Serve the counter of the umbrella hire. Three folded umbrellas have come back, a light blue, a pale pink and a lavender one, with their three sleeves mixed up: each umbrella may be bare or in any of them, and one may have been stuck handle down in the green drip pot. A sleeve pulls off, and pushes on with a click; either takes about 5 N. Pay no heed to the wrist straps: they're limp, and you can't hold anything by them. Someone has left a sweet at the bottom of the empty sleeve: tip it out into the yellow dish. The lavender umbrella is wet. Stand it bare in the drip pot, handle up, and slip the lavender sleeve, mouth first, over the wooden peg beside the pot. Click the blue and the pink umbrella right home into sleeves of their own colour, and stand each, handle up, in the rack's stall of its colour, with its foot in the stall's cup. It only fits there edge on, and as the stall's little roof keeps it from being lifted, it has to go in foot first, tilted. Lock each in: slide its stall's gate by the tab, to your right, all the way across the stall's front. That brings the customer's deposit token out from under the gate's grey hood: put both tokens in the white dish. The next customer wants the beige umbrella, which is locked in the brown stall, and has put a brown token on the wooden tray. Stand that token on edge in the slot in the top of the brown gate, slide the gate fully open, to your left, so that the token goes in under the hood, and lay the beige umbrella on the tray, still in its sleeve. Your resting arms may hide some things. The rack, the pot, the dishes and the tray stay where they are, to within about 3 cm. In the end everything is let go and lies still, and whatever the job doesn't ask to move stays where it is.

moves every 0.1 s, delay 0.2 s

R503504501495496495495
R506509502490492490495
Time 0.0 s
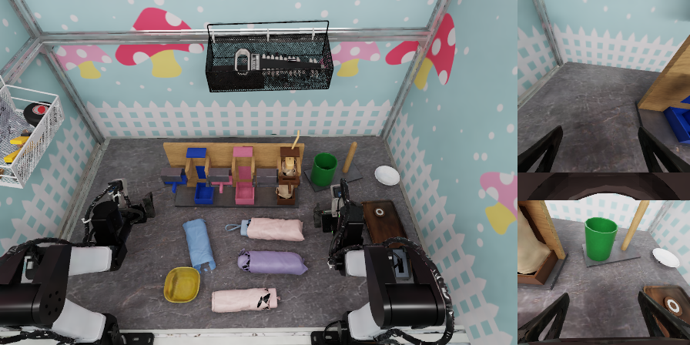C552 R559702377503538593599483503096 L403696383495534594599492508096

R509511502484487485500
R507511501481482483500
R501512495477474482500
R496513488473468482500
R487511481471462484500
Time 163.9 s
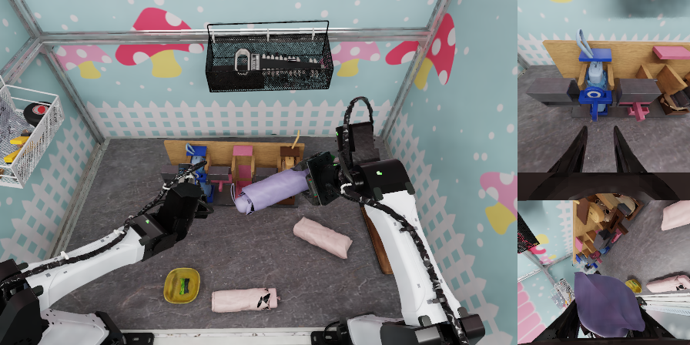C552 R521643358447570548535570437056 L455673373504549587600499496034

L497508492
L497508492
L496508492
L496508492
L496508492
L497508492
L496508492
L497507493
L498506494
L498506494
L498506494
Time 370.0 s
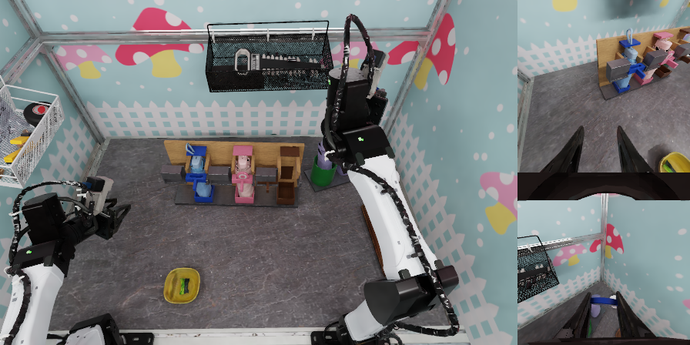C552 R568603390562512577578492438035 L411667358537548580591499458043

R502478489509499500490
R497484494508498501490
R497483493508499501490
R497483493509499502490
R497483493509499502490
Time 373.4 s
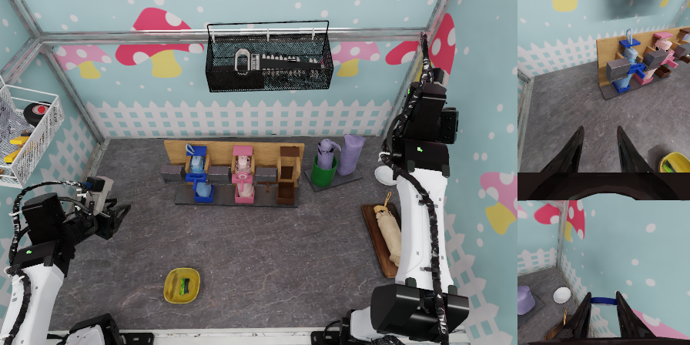C552 R605617381572527564567450445035 L411667358537548580591499458043

R505562540488489507490
R505563541494493509490
R505564541497496511490
R505562540501498511490
R505558540505501512490
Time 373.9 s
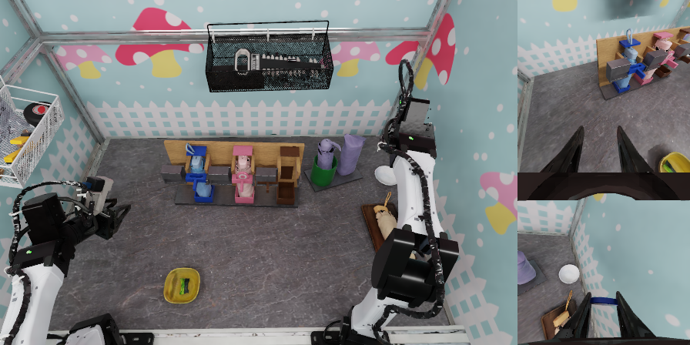C552 R609651396560554559578443473035 L411667358537548580591499458043

R505554536507503512490
R505551533508504512490
R504550529508505511490
R503551526508505511490
R505550525508505509490
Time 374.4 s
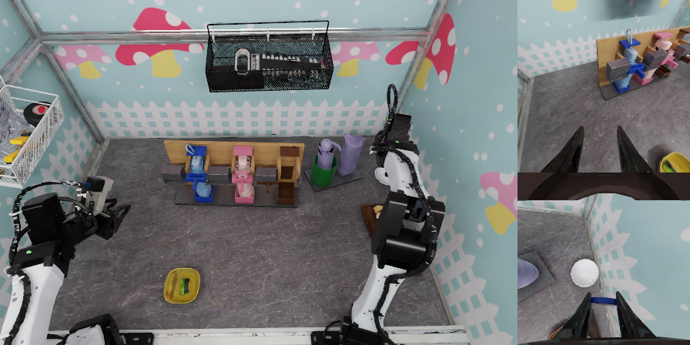C552 R610683407551569552586453478035 L411667358537548580591499458043

R507548525508505508490
R511539525509504505490
R513529526510503503490
R511512524512502500490
R509499523513502499490
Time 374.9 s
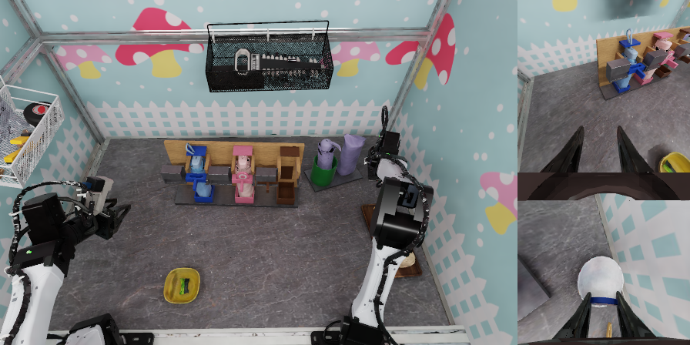C552 R612710411545577546589462476035 L411667358537548580591499458043

R504496519511501499490
R502500515509501500490
R501500511508501500490
R500499509507501501490
R500499507506501501490
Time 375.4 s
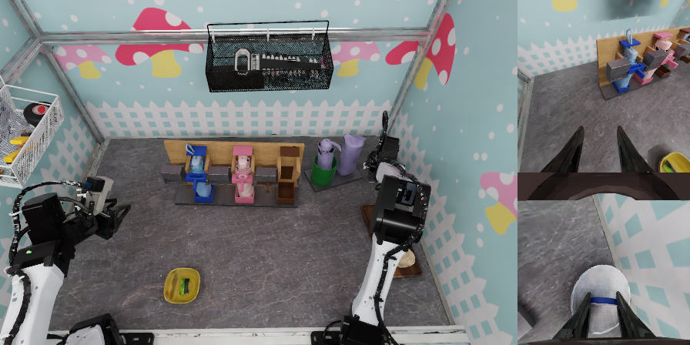C552 R615714415546574549589462473035 L411667358537548580591499458043

R499499506505501501490
R499499506505501501490
R499499506505501501490
R499499506505501501490
R499499506505501501490
R499499505505501501490
R499499503503501501490
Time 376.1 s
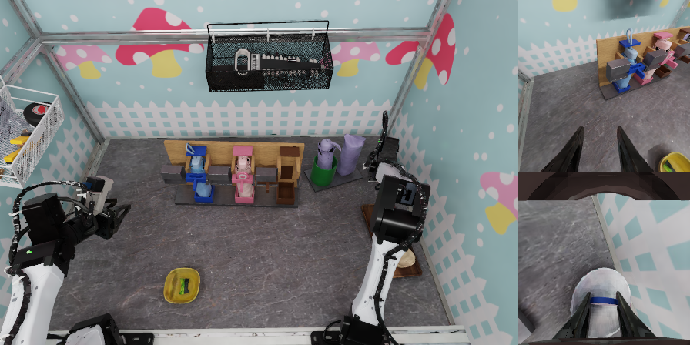C552 R615714416547573551589463472035 L411667358537548580591499458043

R499499502
R499499501
hold
R499499501
R499499501
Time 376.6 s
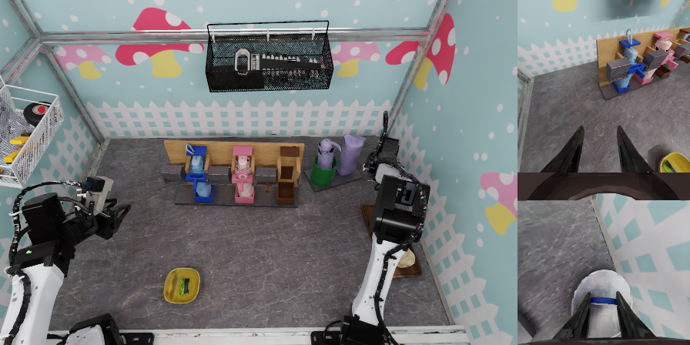C552 R615714416547572552588464470035 L411667358537548580591499458043

R499499501
R499499501
R499499501
R499499501
hold
hold
R500499501501500500514
R500499501501500500514
R500499500500500500513
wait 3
R494479492
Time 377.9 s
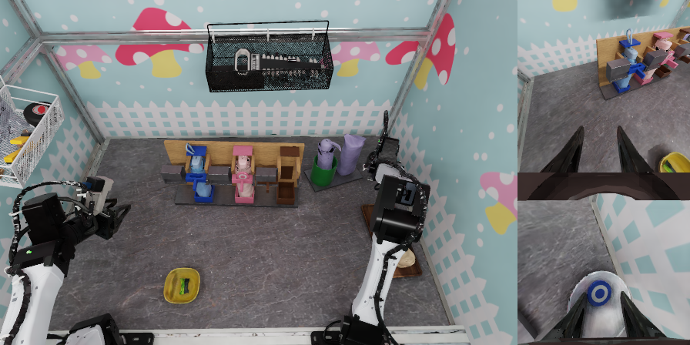C552 R615714417546571553589465470047 L411667358537548580591499458043

R489458486
R490439475
R493422467
R497433476503500498500
R499440470503500498500
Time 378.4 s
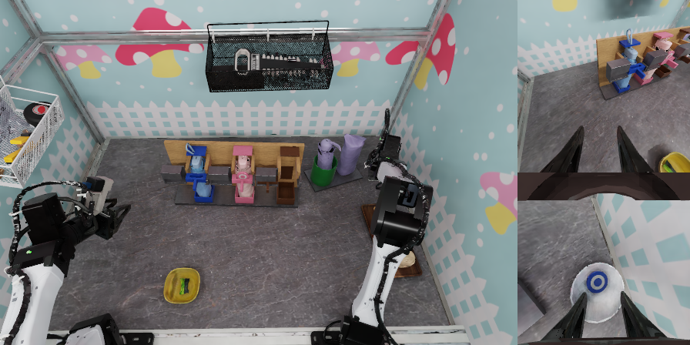C552 R613708413545574551589465471047 L411667358537548580591499458043

R501449461
R496450450
R491438449
R478441462502498498500
R468452473503497498500
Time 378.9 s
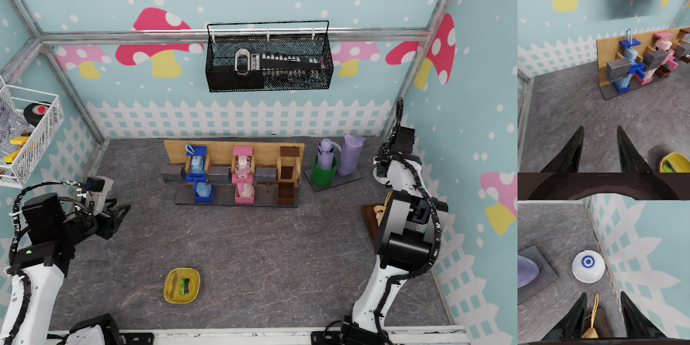C552 R611688400545573552589467470047 L411667358537548580591499458043

R463467480501497499500
R456479488500498500500
R457480492501499500500
R459478494
R475478493503502498500
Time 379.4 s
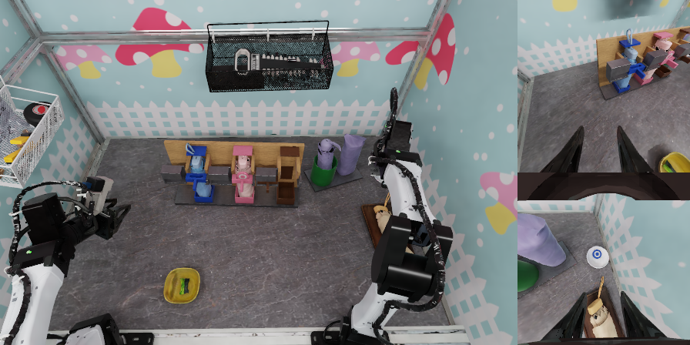C552 R597675394541572556591468475047 L411667358537548580591499458043

R476476494505503498500
R474472495506503498500
R467470496507502498500
R474471496507502498500
R475469495508502498500
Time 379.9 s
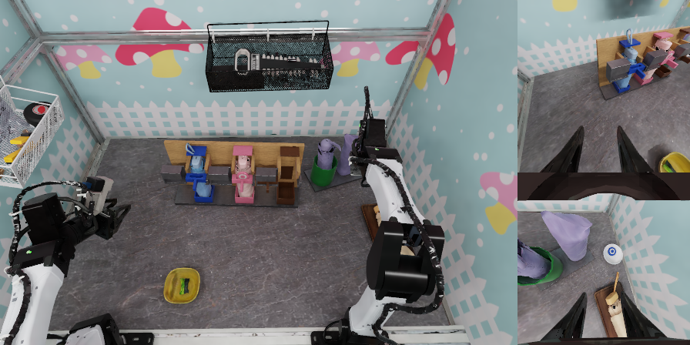C552 R582675394538573556593469477047 L411667358537548580591499458043

R474467494509503498500
R468465493509502498500
R475467494508502498500
R477466493509502498500
R476465491509503499500
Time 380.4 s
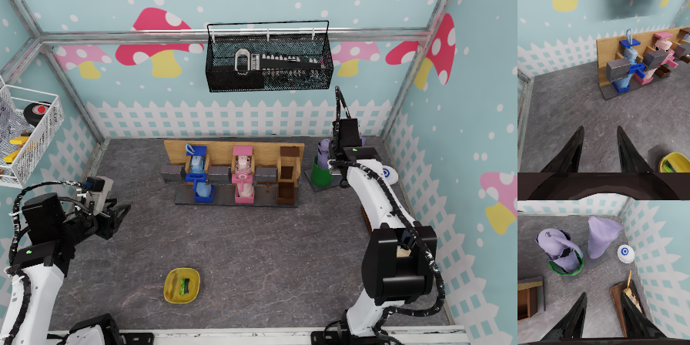C552 R566672394535572559594471481047 L411667358537548580591499458043

R470463490510503499500
R476465492509502499500
R478465490510502499500
R478465487510503500500
R472463484511502500500
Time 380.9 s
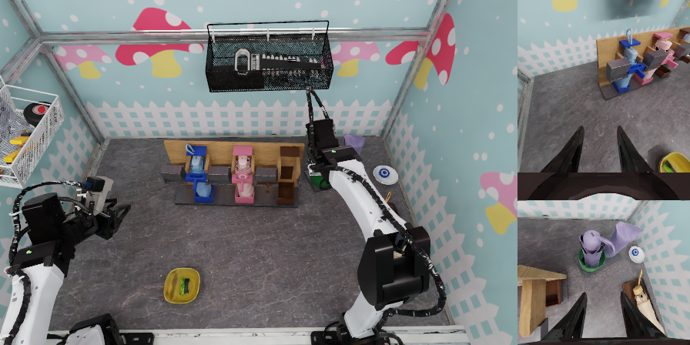C552 R552669392532571563595473483047 L411667358537548580591499458043

R478466487510502500500
R480465487510502500500
R480465485511503500500
R474463482511502501500
R480465485510502501500
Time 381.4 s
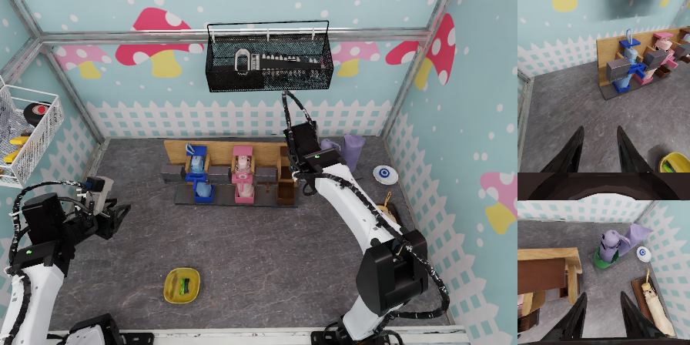C552 R540666388529569566595475484047 L411667358537548580591499458043

R481465485511502502500
R481467484512502502500
R475467482512502502500
R481470485511501502500
R482475488511502503500
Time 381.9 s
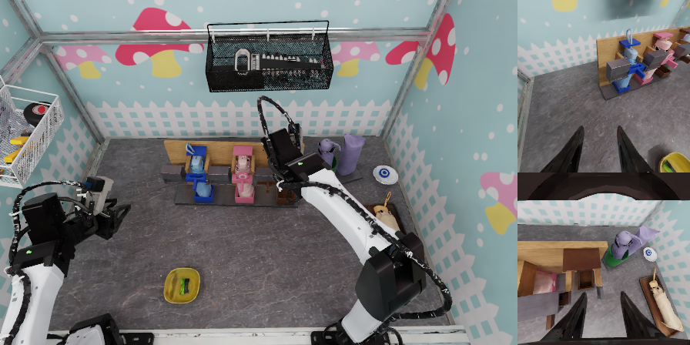C552 R526663383525565571597478487047 L411667358537548580591499458043

R480478491512502504500
R472480491513501505500
R478482493511500504500
R478490497510501504500
R477498500510501504500
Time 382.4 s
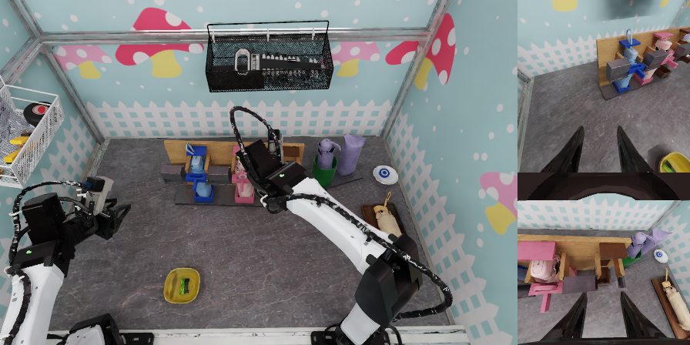C552 R512660378518561577598483491047 L411667358537548580591499458043

R470503500511500505500
R476502500509500503500
R476501501509501504500
R478499502510502505500
R476501500510501505500
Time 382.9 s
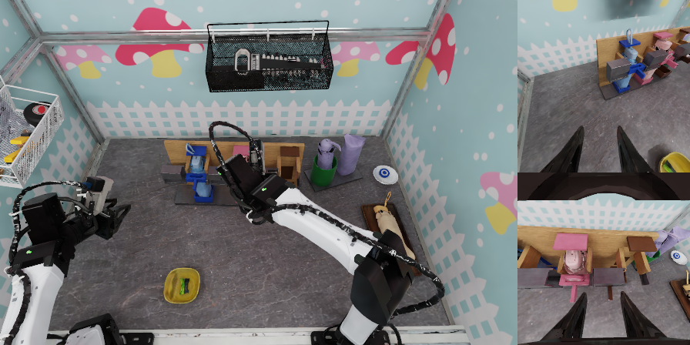C552 R500664376511558581599489495047 L411667358537548580591499458043

R478502500509500505500
R486497502508501504500
R492495505507502504500
R495495507507503503500
R496498506506503502500
